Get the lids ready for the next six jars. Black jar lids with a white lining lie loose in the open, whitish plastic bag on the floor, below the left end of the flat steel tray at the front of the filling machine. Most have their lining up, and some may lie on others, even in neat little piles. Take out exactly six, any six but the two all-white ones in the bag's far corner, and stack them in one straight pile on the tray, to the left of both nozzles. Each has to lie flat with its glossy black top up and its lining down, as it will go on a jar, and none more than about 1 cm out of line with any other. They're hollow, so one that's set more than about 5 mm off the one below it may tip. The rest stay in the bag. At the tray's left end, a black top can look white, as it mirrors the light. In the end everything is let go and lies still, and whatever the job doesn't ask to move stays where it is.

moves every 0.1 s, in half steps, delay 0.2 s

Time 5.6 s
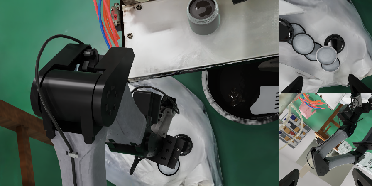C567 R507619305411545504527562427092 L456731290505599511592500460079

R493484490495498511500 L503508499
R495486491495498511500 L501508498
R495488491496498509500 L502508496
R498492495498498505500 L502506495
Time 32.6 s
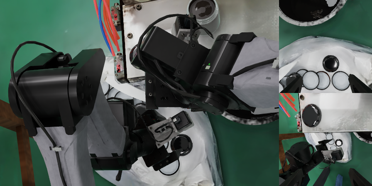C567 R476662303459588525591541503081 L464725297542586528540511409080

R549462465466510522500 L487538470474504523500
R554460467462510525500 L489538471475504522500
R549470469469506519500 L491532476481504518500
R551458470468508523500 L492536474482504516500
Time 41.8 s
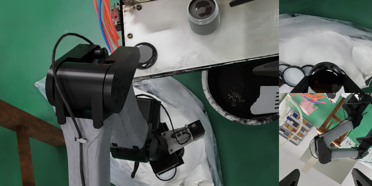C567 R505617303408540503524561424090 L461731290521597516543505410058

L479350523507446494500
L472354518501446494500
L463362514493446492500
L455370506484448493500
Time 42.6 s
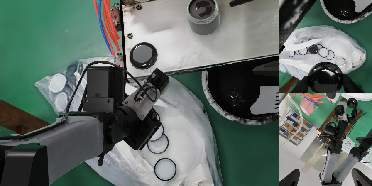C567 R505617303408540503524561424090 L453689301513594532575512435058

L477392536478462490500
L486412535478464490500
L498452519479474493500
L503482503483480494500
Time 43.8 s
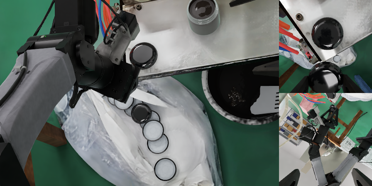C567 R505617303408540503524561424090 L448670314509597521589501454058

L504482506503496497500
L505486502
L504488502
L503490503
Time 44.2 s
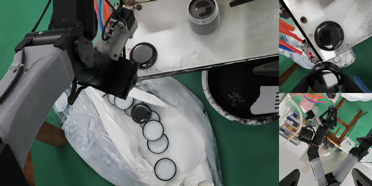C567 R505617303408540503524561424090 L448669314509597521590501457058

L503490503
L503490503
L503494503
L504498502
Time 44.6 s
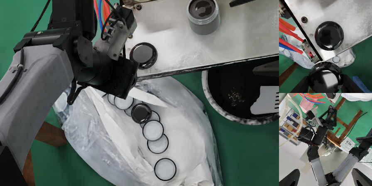C567 R505617303408540503524561424090 L448668314509597522590501457058

hold
hold
L516500527
L532500550
L531504547
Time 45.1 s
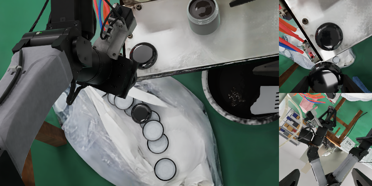C567 R505617303408540503524561424090 L449667315510597523590501457058

L532524541494500499500
L524536529488496501500
L525536533490496502500
L524532529492498503500
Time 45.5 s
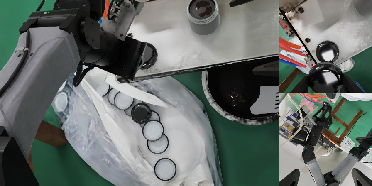C567 R505617303408540503524561424090 L454664324511596526590501456058

L514530517492498503500
L505538509492498503500
L501544503491498505500
L501550498491498505500
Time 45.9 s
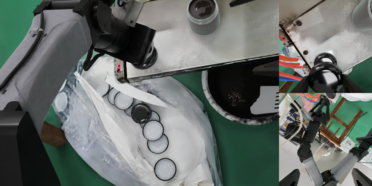C567 R505617303408540503524561424090 L457665329512596526590500457058

L500550500491498505500
L499550502494500504500
L499552502496500505500
L499550502
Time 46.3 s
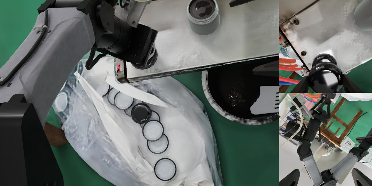C567 R505617303408540503524561424090 L458667328512596524590499457058

L498548499496500505500
L499548493493500506500
L498548490491500505500
L497546488491500505500
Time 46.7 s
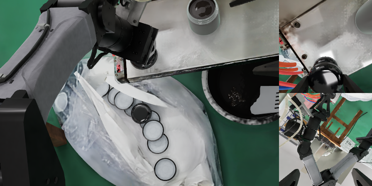C567 R505617303408540503524561424090 L458668330512596526590500457058

L496546489491500505500
L496544489491500505500
L496540489493500506500
L497524492
L496508498
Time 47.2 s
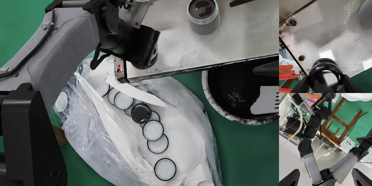C567 R505617303408540503524561424090 L458671329512597523590499457058

L496500505
L495500502
hold
hold
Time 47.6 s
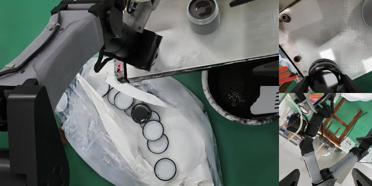C567 R505617303408540503524561424090 L458673329511597522590500457058

hold
hold
L499500497498500499523
L499500497498500499523
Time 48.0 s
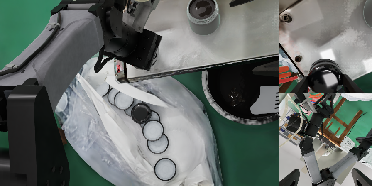C567 R505617303408540503524561424090 L458673329510597523590501457058

L499500497498500499514
hold
hold
hold
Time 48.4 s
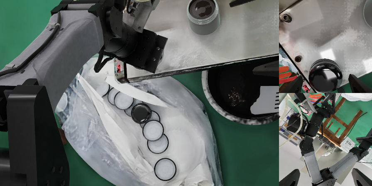C567 R505617303408540503524561424090 L458673329510597523590501457080

L498494495
L497488492
L494470484
L492452479
L483424459500490500500
L473394448501480503500
L463404431500470504500
L453432415496464505500
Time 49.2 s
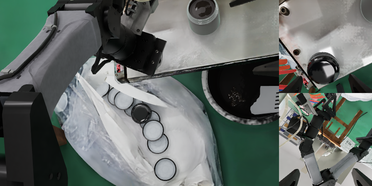C567 R505617303408540503524561424090 L458670325510597520591500458080

L449464404491462505500
L449494404489462506500
L452508412495462506500
L455516416497462507500
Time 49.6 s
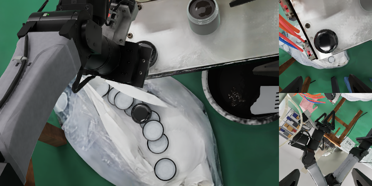C567 R505617303408540503524561424090 L452661312504598519596501474080

L466506445502472505500
L472514461506472505500
L474526464510472507500
L472542455509468509500
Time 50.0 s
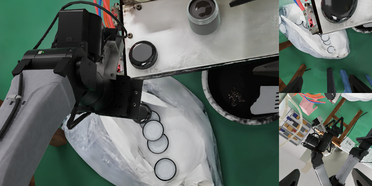C567 R505617303408540503524561424090 L447666299499599513599503487080

L477526474510474507500
L486528492516474507500
L495538498519472506500
L498556486518470508500
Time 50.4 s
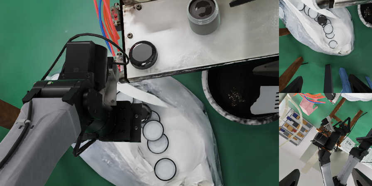C567 R505617303408540503524561424090 L444675290494599510600506499080

L501538498517476506500
L511540514521476507500
L519550522524474506500
L526570510519472506500
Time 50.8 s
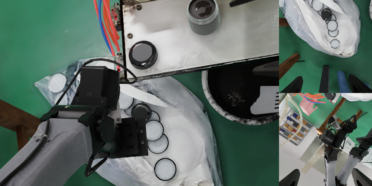C567 R505617303408540503524561424090 L444683284490599510599509510080

L517552512517476506500
L520548524523476504500
L527550532529476504500
L534566522526474505500
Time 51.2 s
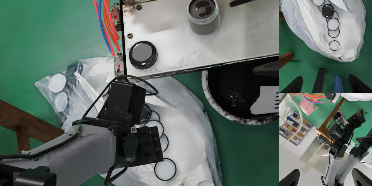C567 R505617303408540503524561424090 L448694282486598511597512520080

L524544520523480504500
L520544524528478502500
L523550528532478501500
L524562515528480502500
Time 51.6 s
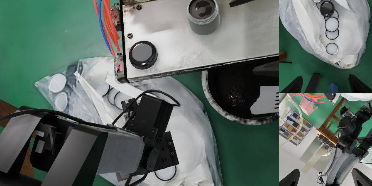C567 R505617303408540503524561424090 L452705281482597516595513529080

L525568509529480500500
L521566516537478497500
L520556520537480497500
L519554522537480495500
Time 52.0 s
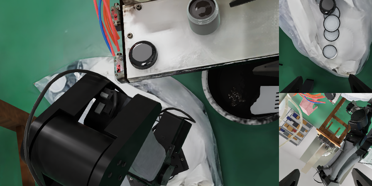C567 R505617303408540503524561424090 L455716278478596519593514535080

L517548525541480492500
L514548522538480493500
L514532526534484493500
L517524541535486491500
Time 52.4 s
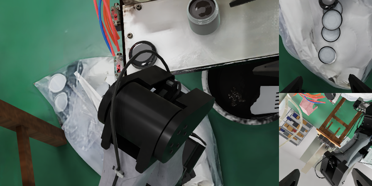C567 R505617303408540503524561424090 L456728275476593527590511542080

L517508545530490492500
L514502537522492495500
L511492529516496498500
L509494524513498499500
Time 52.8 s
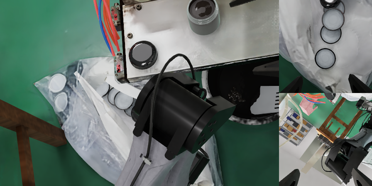C567 R505617303408540503524561424090 L457733276477591534588504548080

L506494520511498500500
L504494520509498500500
L502496514506498501500
L502496510
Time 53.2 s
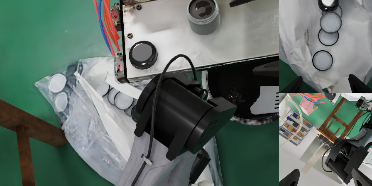C567 R505617303408540503524561424090 L457733277478590537587502549080

L501498507
L503498503
hold
hold
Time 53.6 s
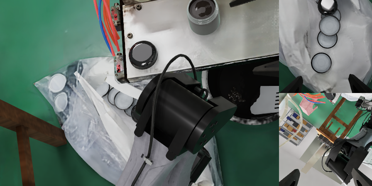C567 R505617303408540503524561424090 L457732279477589539587501549080

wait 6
L499508502496500498500
L497516503493500497500
L489538500483500494500
L481558489471500491500
L475572478465500491500
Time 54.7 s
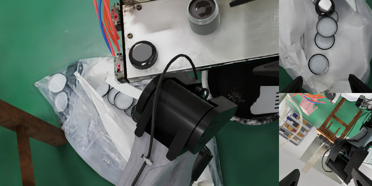C567 R505617303408540503524561424090 L459733281478589540587499550080

L475572462462504492500
L480564456465508495500
L485552456469508495500
L487546457473508497500
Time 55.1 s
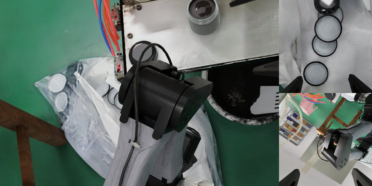C567 R505617303408540503524561424090 L456741284481593532585499553080

L486542458477506496500
L486540458479506497500
L488538459481504498500
L488532464481504498500
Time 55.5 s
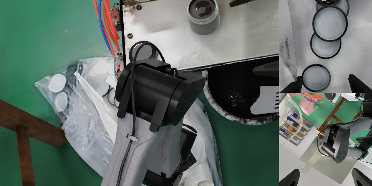C567 R505617303408540503524561424090 L456745284483594528586500552080

L489532466484504497500
L488532464483502499500
L486530458483502499500
L489524462485502500500
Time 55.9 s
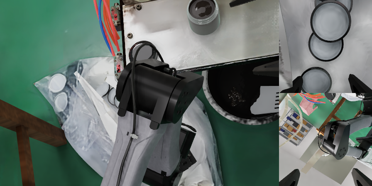C567 R505617303408540503524561424090 L456748284483595527586501551080

L489518462486502498500
L489518462486502498500
L489518462486502498500
L489518462486502498500
L491514467487502499500
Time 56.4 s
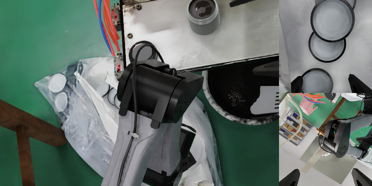C567 R505617303408540503524561424090 L455750283483595526586502551080

L493512471489502500500
L495512472490500498500
L494510473490500498500
L495510472490498498500
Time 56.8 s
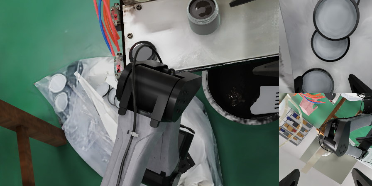C567 R505617303408540503524561424090 L455750283483595525587503550080

L494510473490498498500
L494510473490498498500
L494510473490498498500
L495510472490498498500
L495510472490498498500
L496510474490498498500
L494510473490498498500
L497506472490498498500
L497502472490498498500
L498492471490498498500
L499482469490498498500
L501472470490498498500
L505462480495498498500
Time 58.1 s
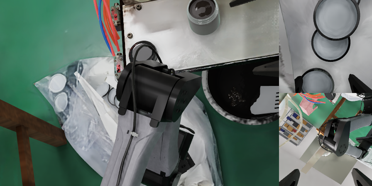C567 R505617303408540503524561424090 L454750282483596524587503549080

L509460500
L513464510
L509474509
L509480504
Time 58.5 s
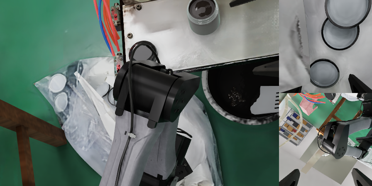C567 R505617303408540503524561424090 L453747278483597520587505550080

L507482503
L508482506
L508482506
L508482506
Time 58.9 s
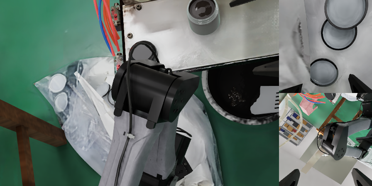C567 R505617303408540503524561424090 L453746278483597520586505550080

L508486506
L505494502
L503498499
hold
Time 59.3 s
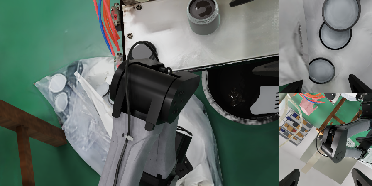C567 R505617303408540503524561424090 L454744279484596521586504551080

hold
hold
hold
hold
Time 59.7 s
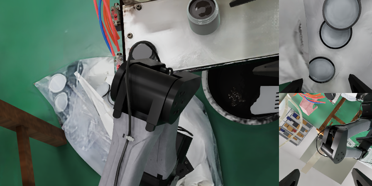C567 R505617303408540503524561424090 L455744278484597520586504551080

L498498499501504498508
L495496496501508498508
L493500492502514496500
L493504497505518494500
L493518506508518493500
L488530501507514494500
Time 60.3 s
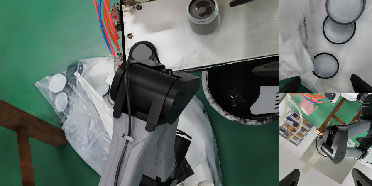C567 R505617303408540503524561424090 L454743276485597519588505548088

L489532495503512497500
L494530504503510497500
L500528515506506496500
L499530517506504496500
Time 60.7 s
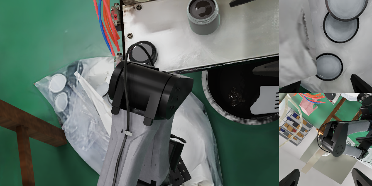C567 R505617303408540503524561424090 L452746274488597520590503543088

L499532513505504498500
L496526509
L496526509
L496526509
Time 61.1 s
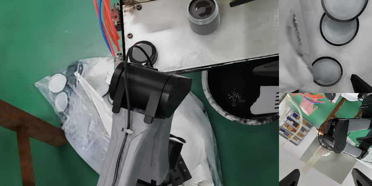C567 R505617303408540503524561424090 L453749276489597521591501541088

L497524507
L496518505
L496514505
L496514505
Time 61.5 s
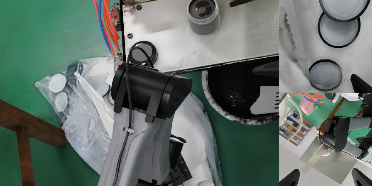C567 R505617303408540503524561424090 L453750276489597522591501541088

L496514505
L496514505
L496512505
L498508505
L500504504
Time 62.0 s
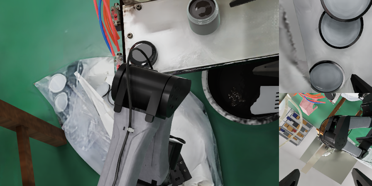C567 R505617303408540503524561424090 L452751276489597522591501541088

hold
hold
hold
hold
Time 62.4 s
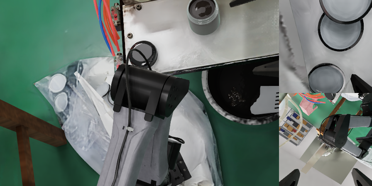C567 R505617303408540503524561424090 L452752277490597524592500540088

L500500500500498500494
L500500500500498500494
L500500500500498500488
L501500498500498500488
L500500500500498500488
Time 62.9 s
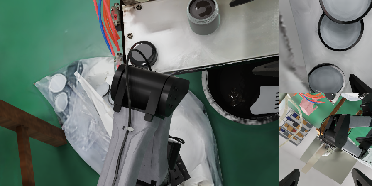C567 R505617303408540503524561424090 L452752277490597524592500540078

L500500500500500500488
L501500498500500500488
L501500498500500500488
L499500497500500500488
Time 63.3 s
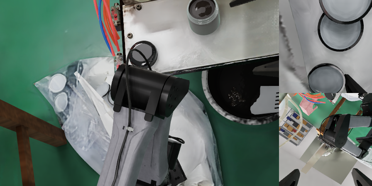C567 R505617303408540503524561424090 L452752277490597524592500540060

L499500497500500500488
L500500500500500500494
L501500498498500499494
L501492498500500500494
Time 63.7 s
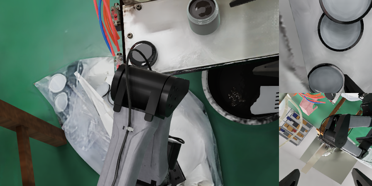C567 R505617303408540503524561424090 L452752277490597524592500540059

L501486498500500500504
L502462496
L500438496499500497500
L507404514507506485500
L514382537513512471500
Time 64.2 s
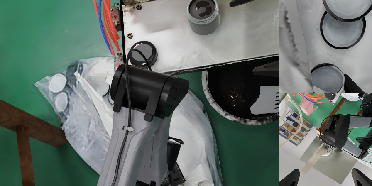C567 R505617303408540503524561424090 L451749274489597522591501541059

L521368551518518464500
L528360563523524460500
L545356564526530457500
L549358551523532458500
